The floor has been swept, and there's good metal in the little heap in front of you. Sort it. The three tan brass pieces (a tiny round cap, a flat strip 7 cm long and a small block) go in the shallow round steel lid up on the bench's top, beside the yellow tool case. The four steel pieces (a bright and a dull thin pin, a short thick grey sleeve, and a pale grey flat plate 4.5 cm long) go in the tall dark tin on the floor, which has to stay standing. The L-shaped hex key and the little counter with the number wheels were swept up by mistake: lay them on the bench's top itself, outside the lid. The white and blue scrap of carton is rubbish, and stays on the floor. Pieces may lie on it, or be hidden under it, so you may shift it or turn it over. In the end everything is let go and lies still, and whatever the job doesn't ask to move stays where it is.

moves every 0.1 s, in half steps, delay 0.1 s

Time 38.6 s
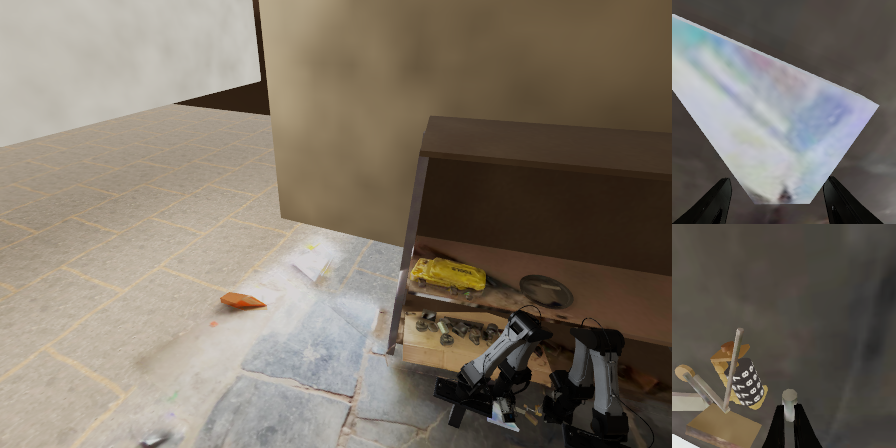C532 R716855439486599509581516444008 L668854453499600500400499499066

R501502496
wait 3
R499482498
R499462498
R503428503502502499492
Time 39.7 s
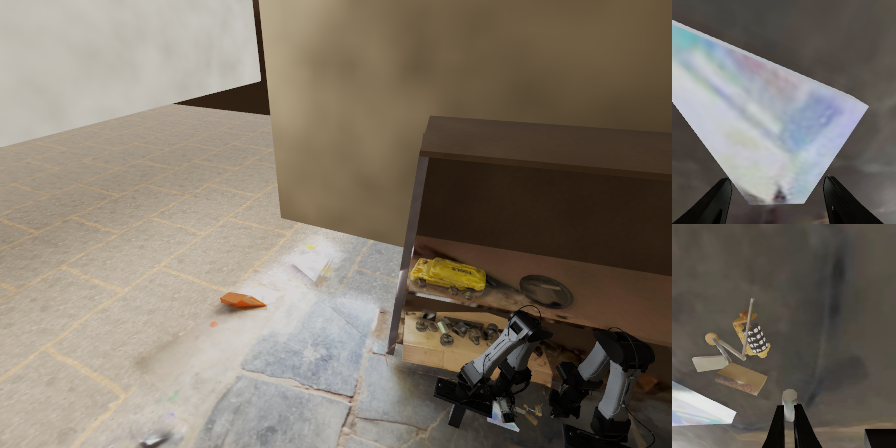C532 R719840436486599502576513437008 L667853453497600499400497499066

R649426515501546485492 L577420497515482499500
R659434509500544481492 L624450492525468500500
R665436494497542480492 L650474489531456498500
R660444486497538480492 L650490476527440497500
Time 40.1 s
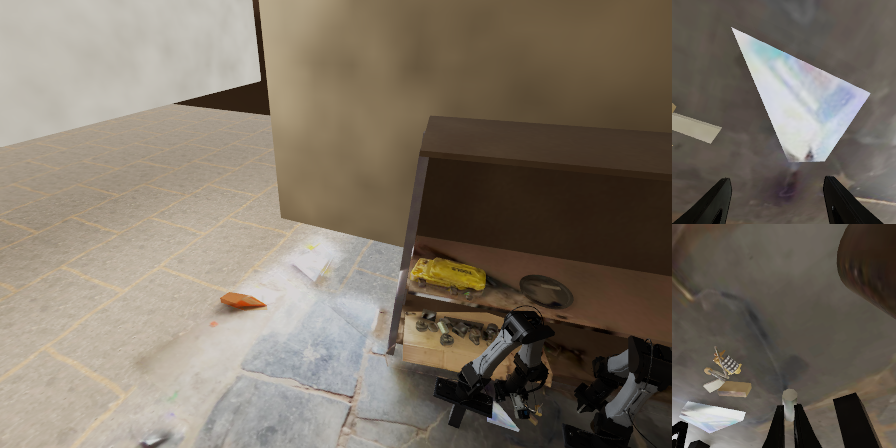C532 R741829434488599501551507414008 L679842451493600503400493493066

R655450483497534478492 L632496466520430497500
R628480479496526482492 L591500452501430489500
R604510475494522487492 L560504441485436480500
R557542476491512492492 L520528453483454487500
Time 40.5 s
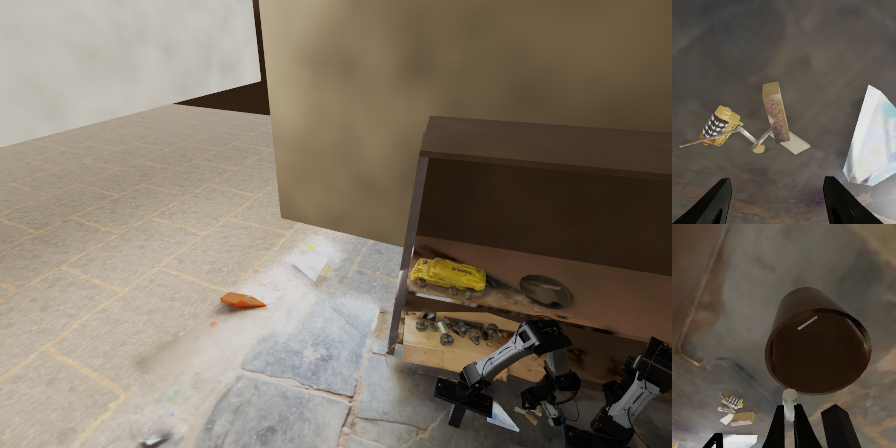C532 R764824432495600502531504405008 L700842446495600507406498465066

R532556487494504494492 L502548463487472494500
R514554491494498496492 L483546474493486504500
R503552484493498498492 L476528481496494506500
R497546480494498500492 L483510482
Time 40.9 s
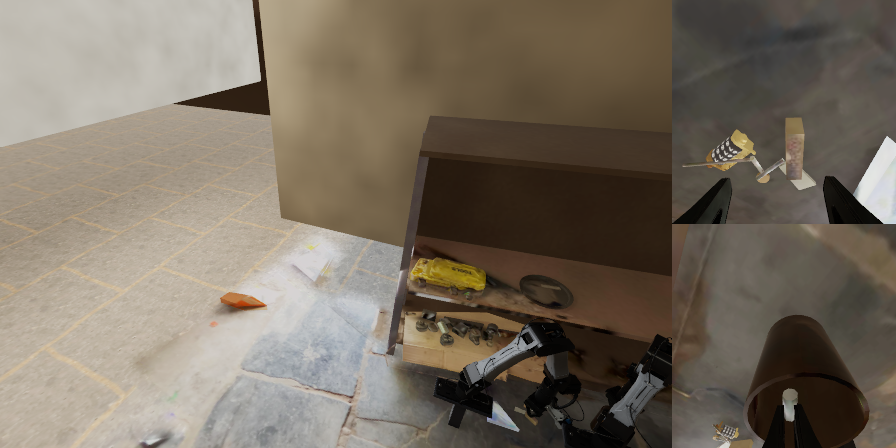C532 R770832433498600502528503404008 L703847442500600502413501451066

R492544477492500501492 L486506484
R490538476492500501492 L487506486
R492534475492500501492 L485506486
R492522475492500501492 L485506486
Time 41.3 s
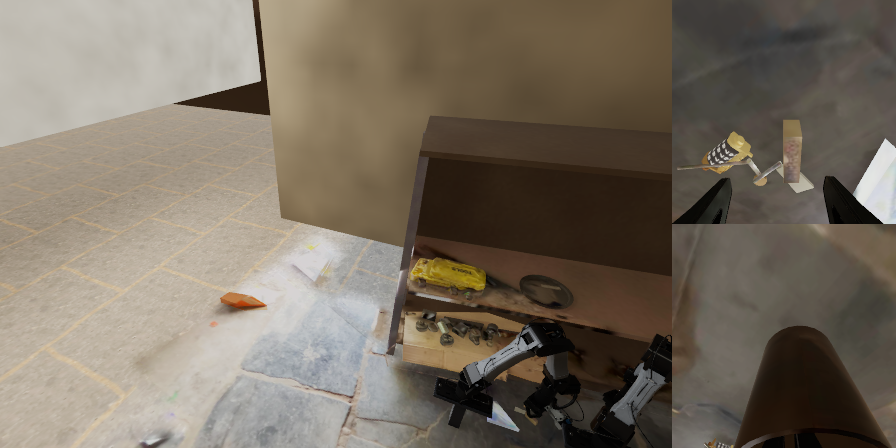C532 R770839433498600502528503404008 L703848442500600501413500450066

R493512479494500500492 L485506486
R495506480 L487504486
R496504482 L487504486
R496504482 L490504489
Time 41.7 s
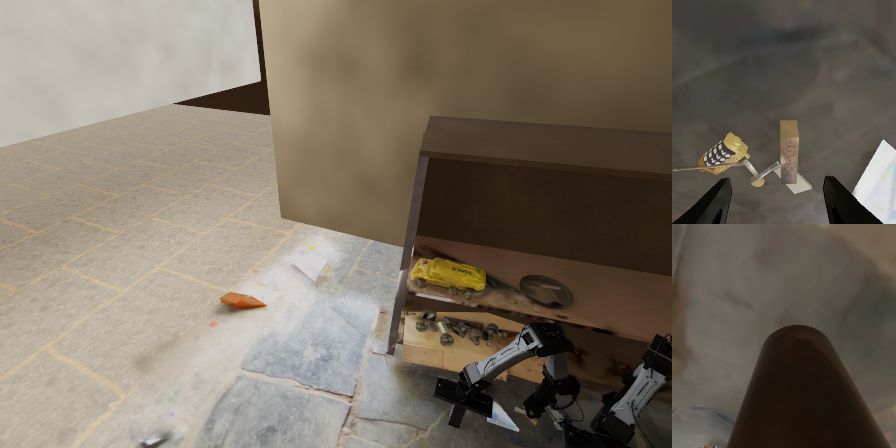C532 R770840432498600502528502404008 L703848442500600501413500450066

R496504482 L491502492
R496504482 L491502492
R496504482 L491502492
R496504482 L491502492
R499502484 L491502492
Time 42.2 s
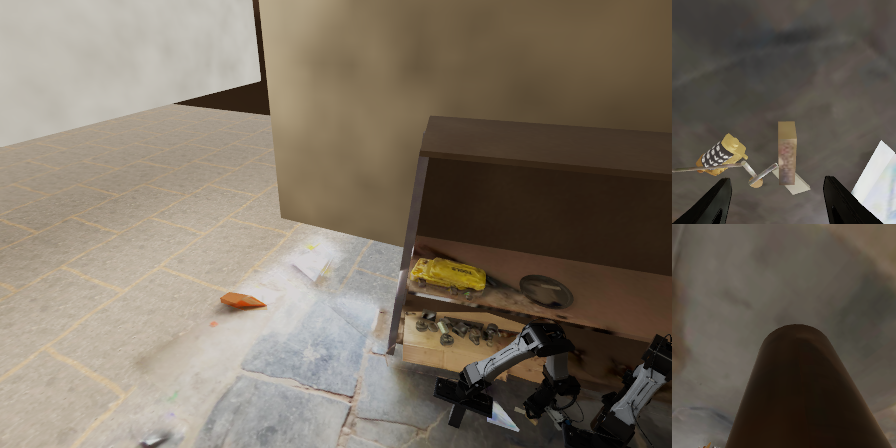C532 R769840432498600501528502404008 L702848441499600501413500450066

R500502487 L496502493
R500500494 L500500494
R499500496
hold
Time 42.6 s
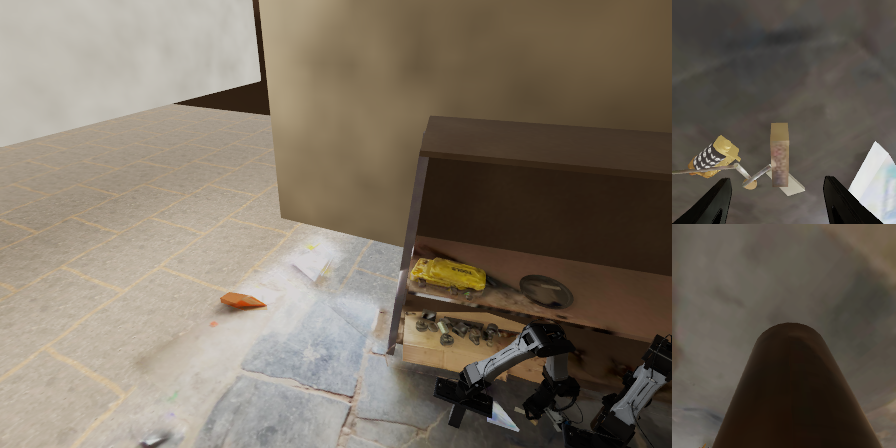C532 R769841430498600500528500404008 L701848441498600500413499450066

hold
hold
hold
hold
hold
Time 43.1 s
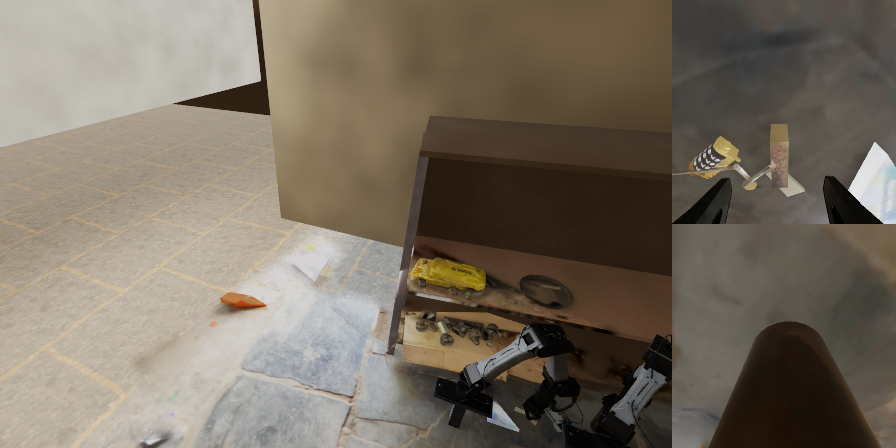C532 R769841430498600499528500404008 L702848440499600500413499450066

hold
R500500500500500500514 L500506500500500500467
R500500500500500500509 L499512498500500500467
R500500500500500500505 L497512499501500502484
L491518499
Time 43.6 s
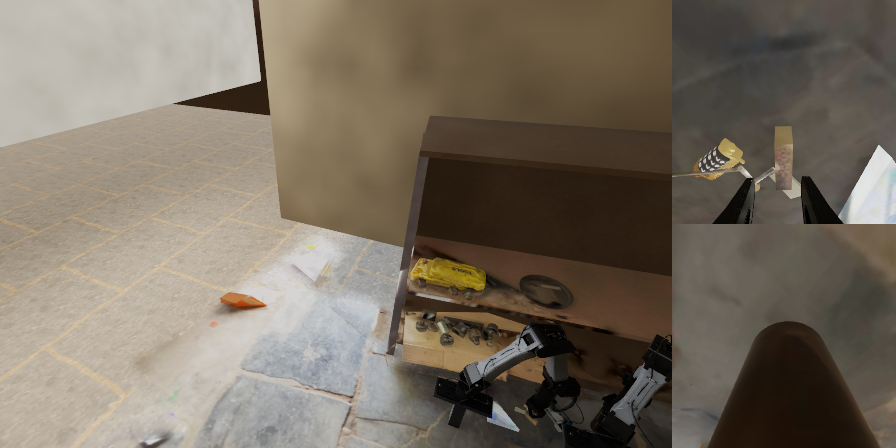C532 R769841430498600499528500404018 L702849440500600501413500450034

L493520498
L496518499
L496518499
L496518501
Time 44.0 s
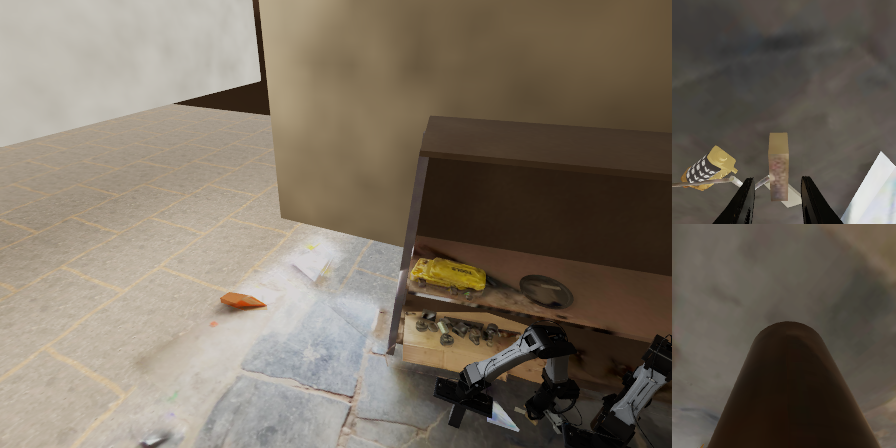C532 R769841430498600499528500404017 L702851440499600500413499450034

L496516501
L496516501
L498516501
L498514501
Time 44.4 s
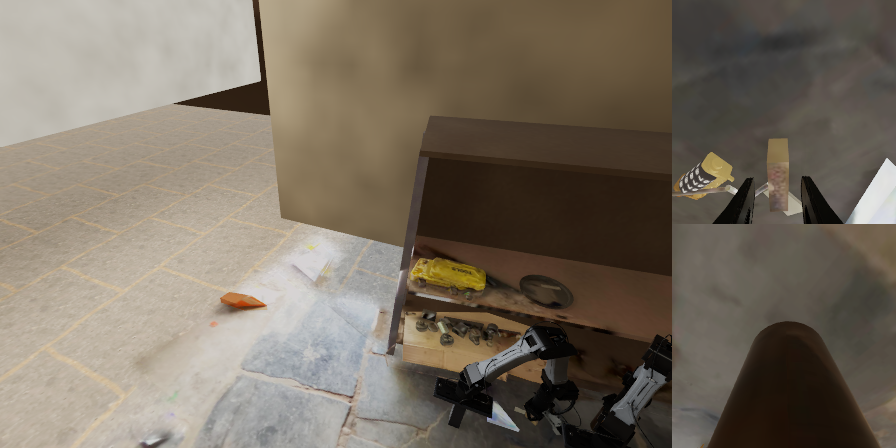C532 R769841430498600499528500404017 L701853440499600500413499450034

L498512501
L501508502
L501506502
L501506502
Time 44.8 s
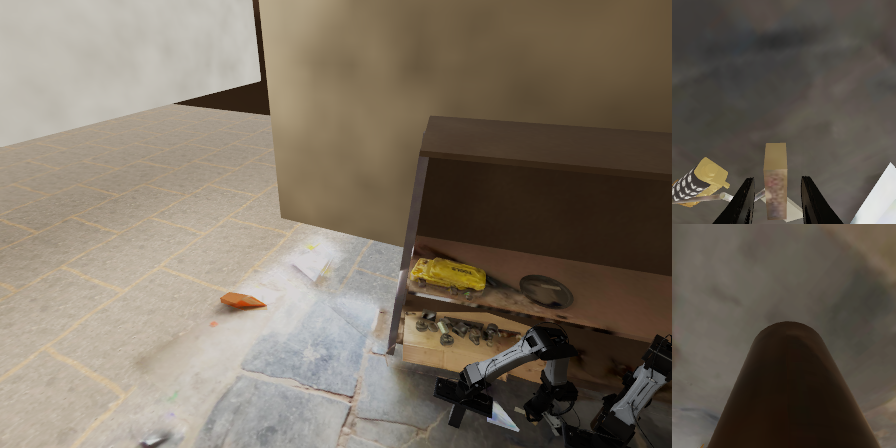C532 R769841430498600499528500404017 L701854440499600500413499450034

L501506502
L501504502
L501504502
L503504501
L503504501
L501504502
L503504501
L503504501
L501504502
L501504502
L503504501
L501504502
L501504502
L501504502
L501504502
L503504501
L503504501
L503502501
L505500502
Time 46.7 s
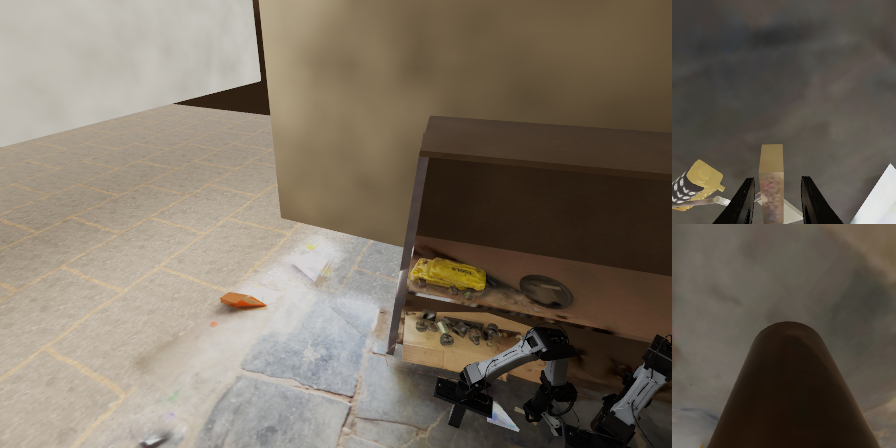C532 R769841430498600499528500404017 L701855440498600500413498450034

L505500502
L505500502
L505500502
L505500502499500498467
L505500502499500498467
L503500501500500500489
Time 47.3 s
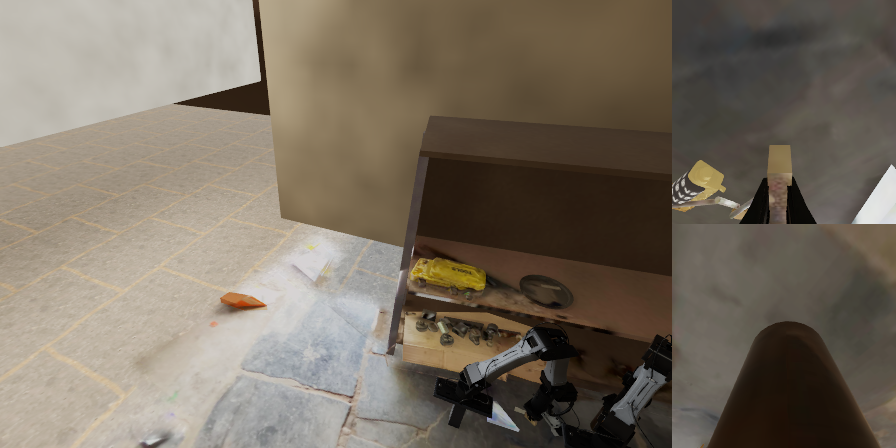C532 R769841430498600499528500404017 L701855440498600500413499450013

L503500501500500500488
L503500501500500500488
L504500501
L503500503
L503500501
L503500501
L504500501
L503500503
L504500501
L504500501
L504500501
L503500501
L503500501
L504500501
L504500501
L505498502
L504500501
L505500502
L504500501
L504500501
L504500501
L504500501
L504500501
L505500502
L503500501
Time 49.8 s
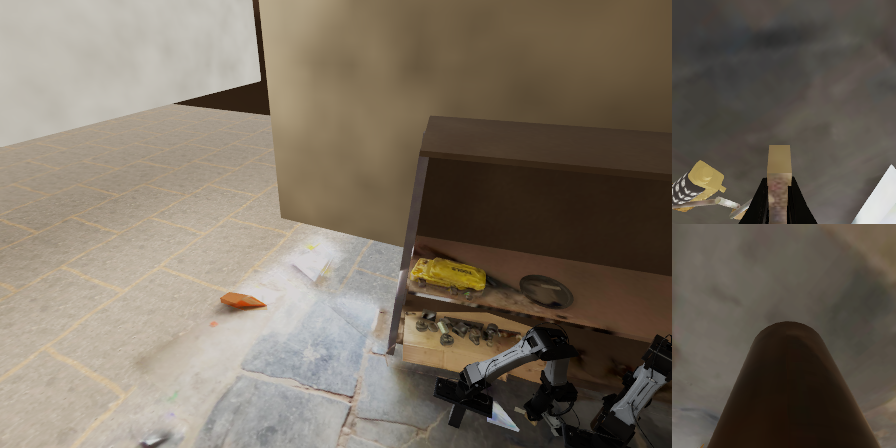C532 R769841430498600499528500404016 L701855440498600500413498450013

L503500501
hold
L503480501
L503460501
L508420504
L519382506501498491490
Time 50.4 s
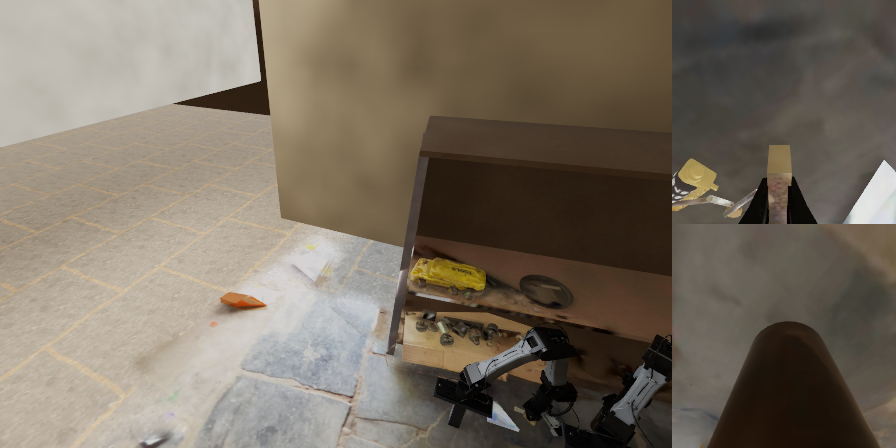C532 R769841430498600499528500404016 L699854440494600500413495450013

L542340517504498480490
L548322528507496477490
R500470500 L550316542510496473490
R500442500 L555316555513494470490
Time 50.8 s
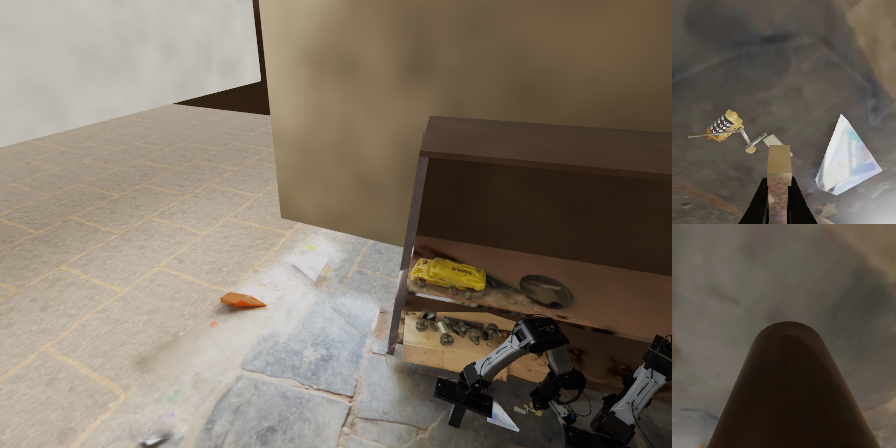C532 R769841430498600499528499404016 L701832440496600501414497450013

R501398508503492497500 L547316558515496470490
R510370522508484491500 L540316554518500471490
R495402534511460488500 L531312548517502469490
R478444541513438487500 L527310548519504468490
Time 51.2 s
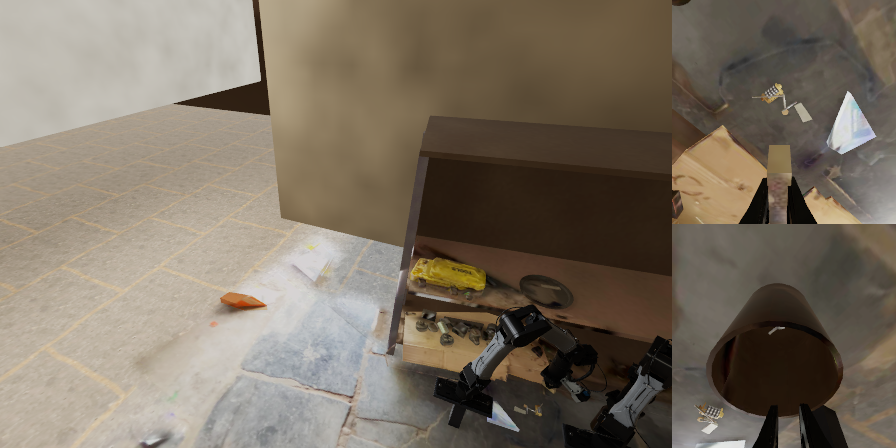C532 R765827427494600496532498405016 L707804446507600505415509448013

R446486533506422494500 L520308546520504466490
R425508517501416497500 L515306544522504465490
R421514510499414498500 L508306548524504464490
R427512514501414497500 L505306553526502464490
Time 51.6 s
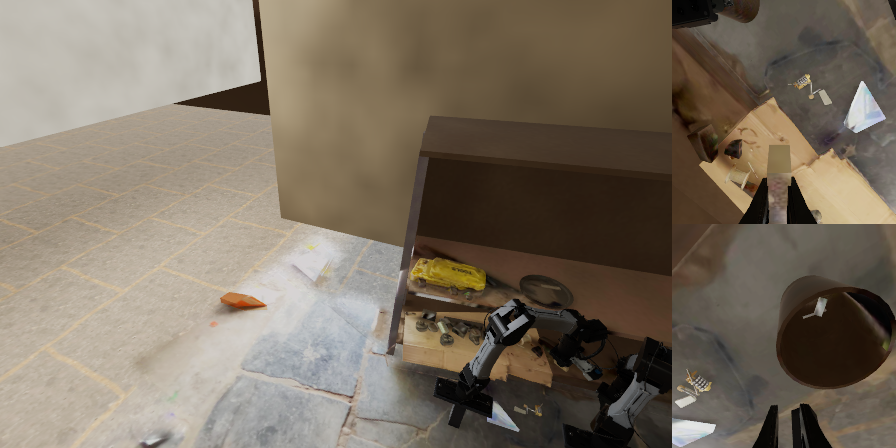C532 R756825431497600497565500424016 L711776450521597511416524451013

R429508516503414497500 L508316578528498463490
R431508515504414499500 L510324596528496463490
R432506513506416498500 L514352626526494466490
R434506512506416500500 L519380643526496472490
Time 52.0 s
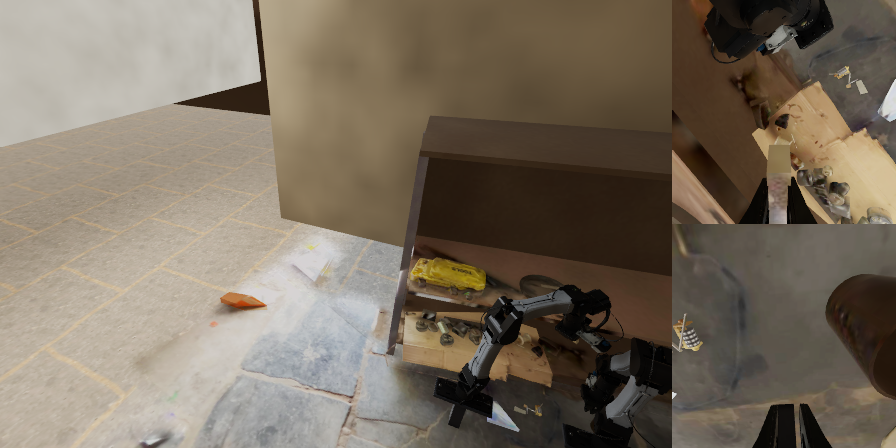C532 R743828433498600496592500460016 L715748461540589520424545453013

R435508507507416502500 L528426657521496482490
R437510507507416502500 L534454662518500490490
R434514506508414504500 L534480649514502491490
R434514506508414504500 L531494633511504490490
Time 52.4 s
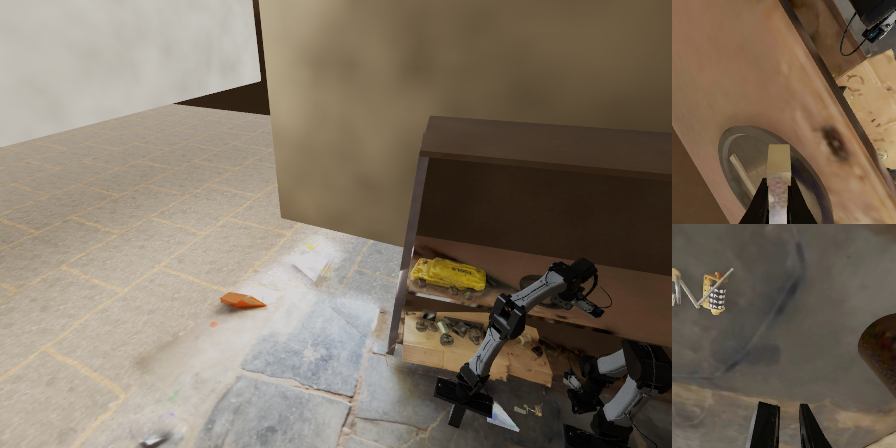C532 R733830433499600497600501503016 L722735488548581532433558454013

R429516509506414504500 L521514586508506491490
R423520509502414506500 L511528551506506492490
R411524518499416504500 L499534517503506497490
R403524527499416503500 L485534501
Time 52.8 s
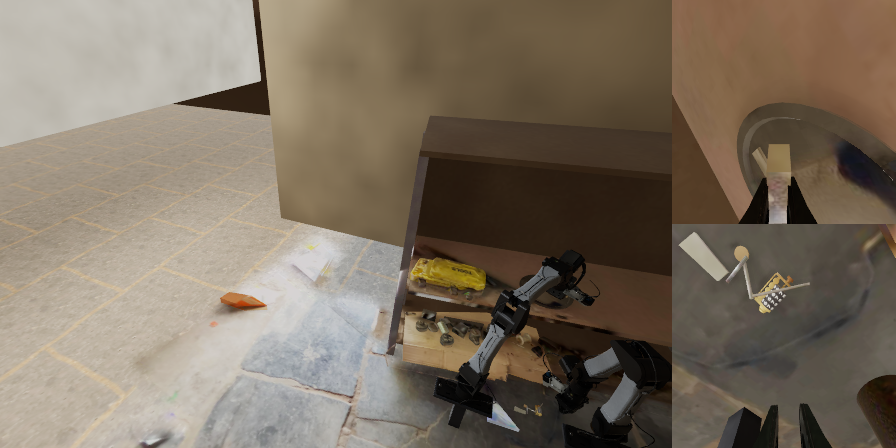C532 R722833435500600500588500548016 L728741504552578535435562456013

R391522552501418502500 L478500499
R382520581503420503500 L478490497
R387540585503430501500 L478490497
R399560575503440501500 L478490499
